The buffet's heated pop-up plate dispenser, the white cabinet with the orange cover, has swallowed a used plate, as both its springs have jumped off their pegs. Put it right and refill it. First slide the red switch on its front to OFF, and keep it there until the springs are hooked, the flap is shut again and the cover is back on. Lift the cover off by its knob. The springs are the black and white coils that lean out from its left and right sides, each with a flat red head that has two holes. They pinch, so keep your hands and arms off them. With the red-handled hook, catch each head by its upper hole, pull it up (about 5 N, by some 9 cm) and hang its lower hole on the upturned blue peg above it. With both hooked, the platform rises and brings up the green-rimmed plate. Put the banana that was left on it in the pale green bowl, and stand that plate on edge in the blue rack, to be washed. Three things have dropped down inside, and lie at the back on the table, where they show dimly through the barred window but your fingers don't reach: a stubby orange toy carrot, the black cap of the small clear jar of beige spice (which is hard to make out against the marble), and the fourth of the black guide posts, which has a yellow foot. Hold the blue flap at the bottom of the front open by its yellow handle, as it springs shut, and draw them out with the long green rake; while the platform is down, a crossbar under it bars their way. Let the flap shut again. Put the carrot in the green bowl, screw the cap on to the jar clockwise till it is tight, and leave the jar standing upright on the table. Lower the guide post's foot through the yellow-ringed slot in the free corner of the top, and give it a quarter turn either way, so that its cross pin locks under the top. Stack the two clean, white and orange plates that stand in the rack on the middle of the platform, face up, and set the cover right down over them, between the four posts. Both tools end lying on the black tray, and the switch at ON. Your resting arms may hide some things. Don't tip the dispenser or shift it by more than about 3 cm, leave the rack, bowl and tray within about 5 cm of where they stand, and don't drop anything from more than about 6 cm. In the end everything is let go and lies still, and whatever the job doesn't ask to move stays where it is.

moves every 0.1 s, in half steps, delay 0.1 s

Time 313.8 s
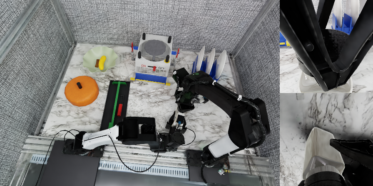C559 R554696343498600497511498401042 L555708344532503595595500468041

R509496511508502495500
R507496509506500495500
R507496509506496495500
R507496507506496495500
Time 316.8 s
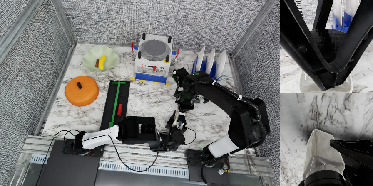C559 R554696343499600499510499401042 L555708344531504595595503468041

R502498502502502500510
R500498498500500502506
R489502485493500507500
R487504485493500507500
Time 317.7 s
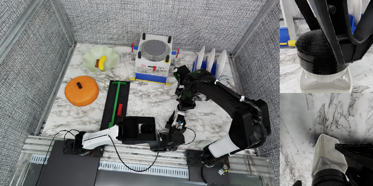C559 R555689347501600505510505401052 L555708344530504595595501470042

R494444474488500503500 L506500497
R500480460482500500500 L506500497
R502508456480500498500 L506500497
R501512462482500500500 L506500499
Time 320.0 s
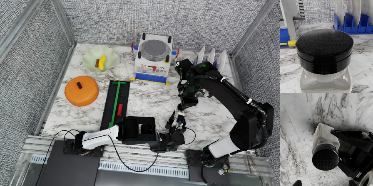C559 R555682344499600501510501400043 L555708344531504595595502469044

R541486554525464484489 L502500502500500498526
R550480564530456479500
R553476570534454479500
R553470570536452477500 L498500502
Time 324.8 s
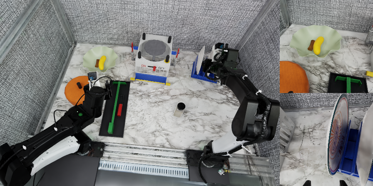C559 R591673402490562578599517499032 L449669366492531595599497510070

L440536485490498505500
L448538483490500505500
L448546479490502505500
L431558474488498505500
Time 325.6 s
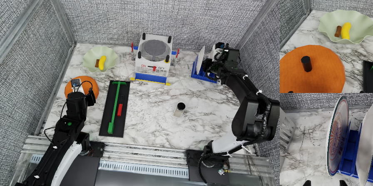C559 R591672402490561578599517499032 L427681360482538591598499520070

L464546475492502503500
L484538499494508501500
L493532517498510500500
L495528529500510502500
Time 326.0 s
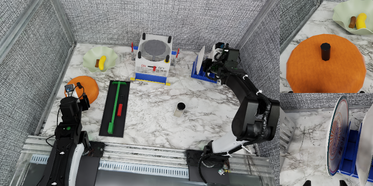C559 R591673402490562578599517499032 L420689358480544587597500523070

L495512531506506501500
L493490531514504503500
L493480529518502504500
L488480525518500504500
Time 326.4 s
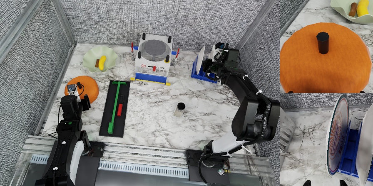C559 R591673402490562578599517499032 L420694361482548586598500520070

L488484521516500503500
L488488521514500503500
L490486519514500503500
L493486515512500503500
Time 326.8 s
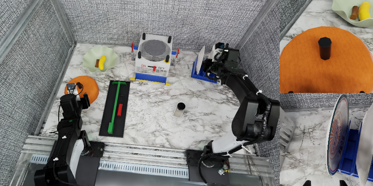C559 R591673402490562578599517499032 L418695364482547586598500520070

L493480509512500503500
L495478507512500503500
L494482505512498503500
L494482505510500503500
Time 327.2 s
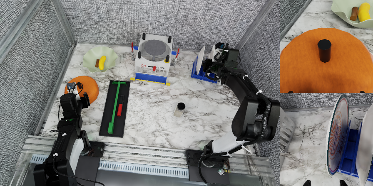C559 R591673402490562578599517499032 L418695364482546587598500520070

L494484503510498503500
L496488500508498503500
L498494500
hold
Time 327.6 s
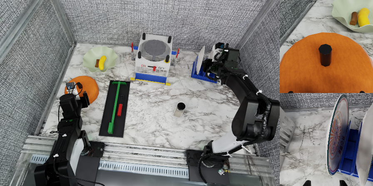C559 R591673402490562578599517499032 L418693365482542589598500520070

hold
hold
hold
L500504498
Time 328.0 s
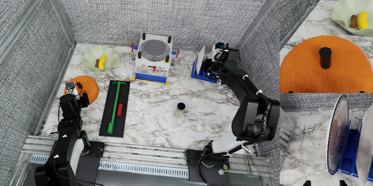C559 R591673402490562578599517499032 L418692365481541589598500520070

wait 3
R496518522 L497506510498500500480
R494534545 L494510523498500500480
R493544555 L493512535500500500489
R491546555 L492500541506502501500
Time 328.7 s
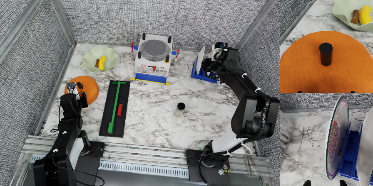C559 R591677406490563577598517499032 L417698366482547586598501520050

R488534547 L490482549514502503500
R486520547506502499500 L489472551518500502500
R488518545506502499500 L489466555522500504500
R490522545 L487464559522500504500
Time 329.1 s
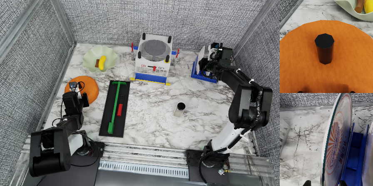C559 R590682412489563577598518499032 L417703370482549585598501520050

R491518531 L487466557520500502500
R492512519 L489470553516500503500
R493504511 L490474545514500503500
R493502509 L490478541512500501500
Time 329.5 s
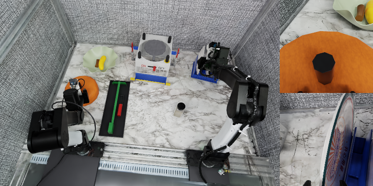C559 R590684415489563577598518499032 L415702376482546587598501520050

R493504509 L491478533512500501500
R493506507 L493480529510500501500
R496506504 L493482529508500501500
L492484527508500501500
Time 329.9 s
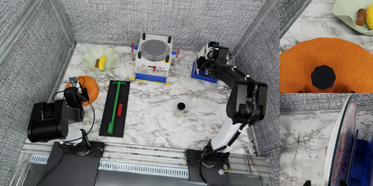C559 R589684416490562578598517499032 L415702379482544588598501520050

L493486529508500499500
L493488529506500499500
L492490527
L494490521
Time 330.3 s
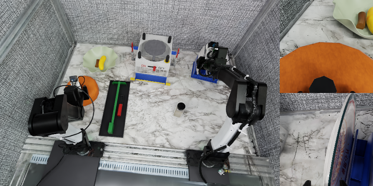C559 R589684416490562578598517499032 L414702382481543588598501520050

L495490514
L495490511
L495490511
L495490511
L497490510
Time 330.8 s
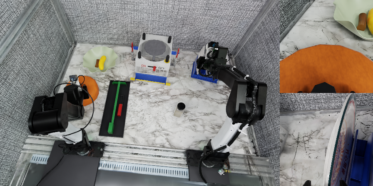C559 R589684416490562578598517499032 L414702383481543588598501521050

L499494508
L500498504
hold
hold
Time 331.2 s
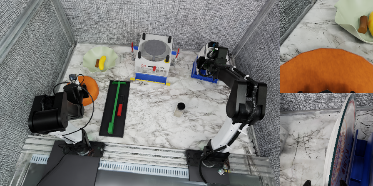C559 R589684416490562578598517499032 L413702384481542589598501521050

hold
hold
R500502498500500500468
R500500498500500500468
R500500498500500500488
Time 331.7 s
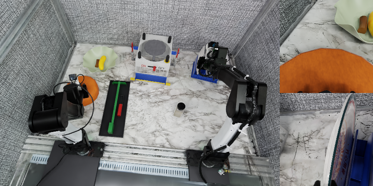C559 R590684417491562578599517498005 L413701384481542589598501521050

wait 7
R498468496
R498436496
R498404496
R500376496
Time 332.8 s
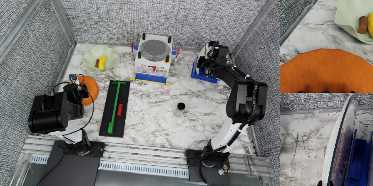C559 R590683416490565575598517497005 L414701384481542589598501520050

R494354482510500499496
R491334467516500499496
R493354470520500498496
R488370459524500496496
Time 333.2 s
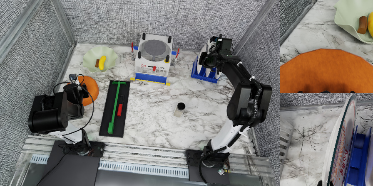C559 R588672411489569571598519497005 L414701384481542589598501520050

R483390451524500494496
R476406434519500492496
R483420449518500494496
R475410470522494480496
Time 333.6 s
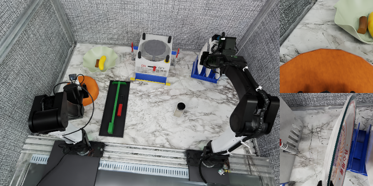C559 R583664401488568572598518500005 L414701384481542589598501520050

R471400487525490468496
R458394498526484455496
R454378504529480449496
R459364514535480447496
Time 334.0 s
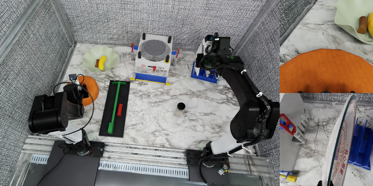C559 R574660398490570570599504510005 L414701384481542589598501520050

R467366517535482445496
R467380517533482445496
R465394517529482443496
R462412520527484443496
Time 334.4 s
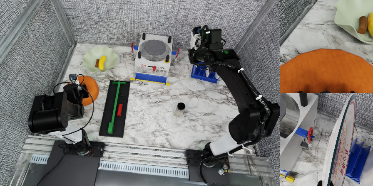C559 R564647399495565576595479524005 L414701384481542589598501520050

R458424522525484443496
R456432522525484443496
R454430524525486445496
R454430524527486445496
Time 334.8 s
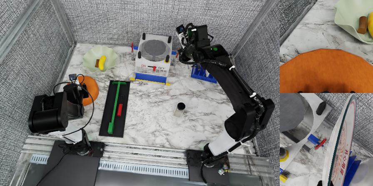C559 R552645400499563577582456537005 L414701384481542589598501520050

R454432526529486447496
R454442524529486447496
R454448526531488447496
R453450530533488449496
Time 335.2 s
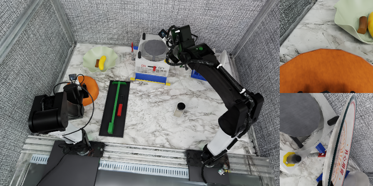C559 R541646401503561579561436547005 L414701384481542589598501520050

R451450533536486453496
R451452535536486455496
R453456534536486455496
R455468532536488455496
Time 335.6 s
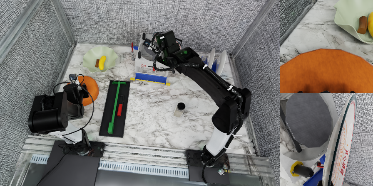C559 R530649402505556583536422550005 L414701384481542589598501520050

R455480530534488453496
R463492534532490457496
R471492539531492463496
R484486540530496473496
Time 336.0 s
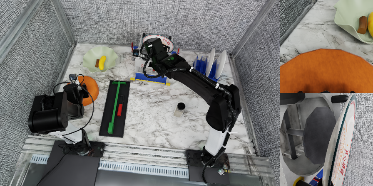C559 R520656404505551586509414550005 L414701384481542589598501520050

R498476542529502485496
R508466539528508495496
R511460537526510502496
R513460535524510504496
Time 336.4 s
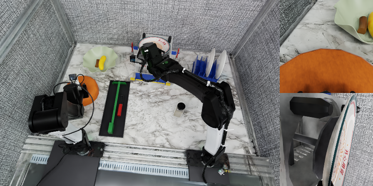C559 R518661407505548588500412548005 L414701384481542589598501520050

R515464533524510504496
R517468533522512504496
R519468532520512504496
R519468532520512504496
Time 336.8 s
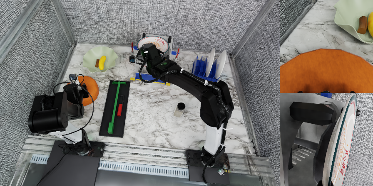C559 R517663408505547588499412547005 L414701384481542589598501520050

R519462530521512506496
R518462526520512504496
R518460522518512504496
R518458520518510504496
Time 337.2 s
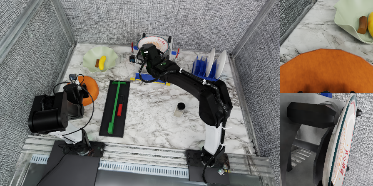C559 R517664410505546589500411546005 L414701384481542589598501520050

R520458520518510504496
R520460520518510504496
R518460518516510505496
R513464513514508505496
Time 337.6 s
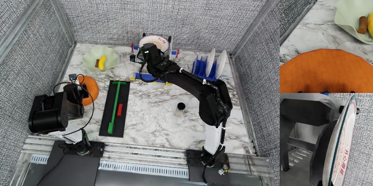C559 R519662411507543590500410543005 L414701384481542589598501520050

R505472508511506505496
R498478504508502503496
R496486500
R496490498
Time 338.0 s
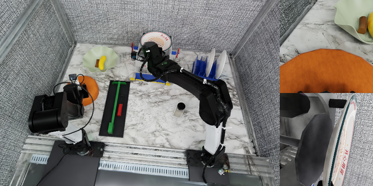C559 R520659413510539592503408539005 L414701384481542589598501520050

R496494498
R496496496
R498496496
R498496496
R498496498
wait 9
R500508500
R500518502
R500528502
R498536502
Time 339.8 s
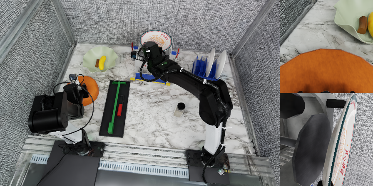C559 R520660413509538592503408538005 L414701384481542589598501520050

R498532502
R496530502
R494528505
R494530503
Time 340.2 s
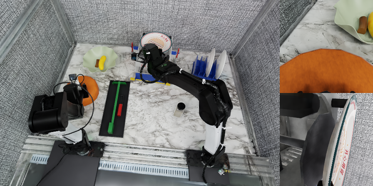C559 R520662412509538592503408538005 L414701384481542589598501520050

R496534502
R496538504
R496538504
R494534505
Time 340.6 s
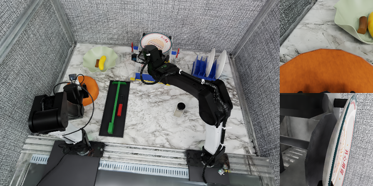C559 R521664412509538592503408538005 L414701384481542589598501520050

R494530505
R494530505
R494530503
R494532503
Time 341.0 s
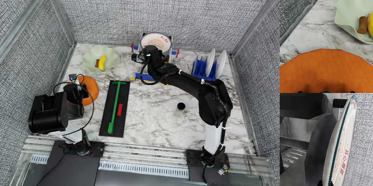C559 R520664413509537592504407537005 L414701384481542589598501520050

R496530502
R496526504
R496520502
R498510500
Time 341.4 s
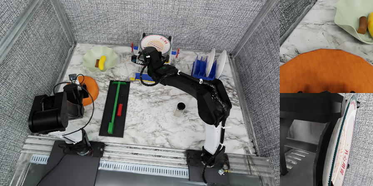C559 R520667413509538592503407538005 L414701384481542589598501520050

R500506500
R500506500
R500506498
R500506498
R500506500
R500506500
R500506498
R500506498
R500504500
R500504500
R500504498498500500533
R500504498498500500533
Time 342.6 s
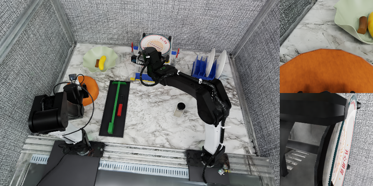C559 R520666413509537592504407537014 L414701384481542589598501520050

R500506498496500500523
R502510498
R502510498
R502510498
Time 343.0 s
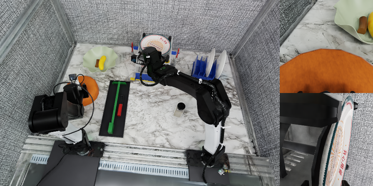C559 R520666413508537593504407537037 L414701384481542589598501520050

R502508498
R500506498
R499500490
R498496480
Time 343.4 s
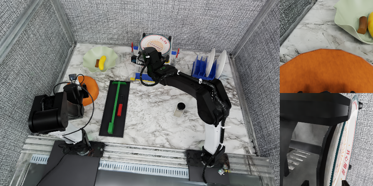C559 R520667413509539592504408539037 L414701384481542589598501520050

R497494472
R501490466
R502484454
R505470449
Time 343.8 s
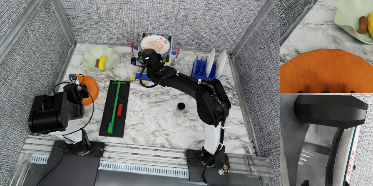C559 R519669410508540591504408540037 L414701384481542589598501520050

R506464435
R505456425
R534458431503510512500
R563460442502518526500
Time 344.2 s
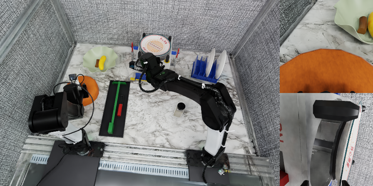C559 R517666400506541591504409541037 L414701384481542589598501520050

R591474462499524536500
R604482478498528544500
R605492486496526549500
R599498485495524551500
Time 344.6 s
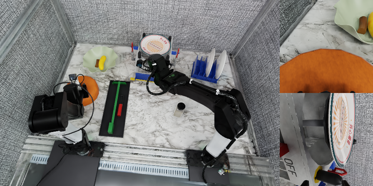C559 R531663397510543590525412540037 L414701384481542589598501520050

R591498482495522551500
R585496482495520553500
R585496482495520553500
R585500480495518553500
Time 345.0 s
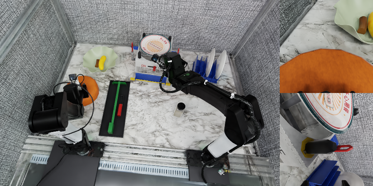C559 R547664396511549587551423537037 L414701384481542589598501520050

R583502480495518553500
R580502479495518553500
R579502481495518553500
R576502479495516553500
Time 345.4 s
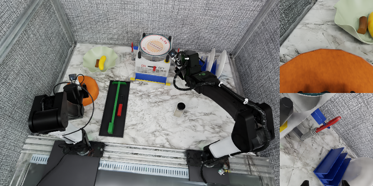C559 R562664395509554584573439531037 L413701384481542589598501520050

R576502479495516551500
R574504479495516551500
R570504479495514551500
R568506478495514553500
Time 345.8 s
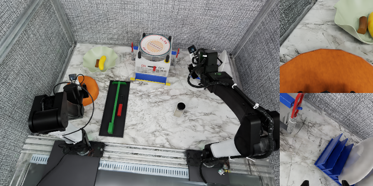C559 R578665394507558581589460521037 L413701384481542589598501520050

R568506478495514553500
R566504478495514553500
R564502478497512551500
R562498480497512551500
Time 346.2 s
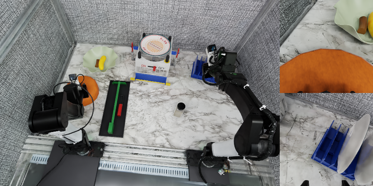C559 R593667392502561579598484510037 L413701384481542589598501520050

R561496484497512551500
R553494489498510548500
R534496495499506538500
R511510507498500526500
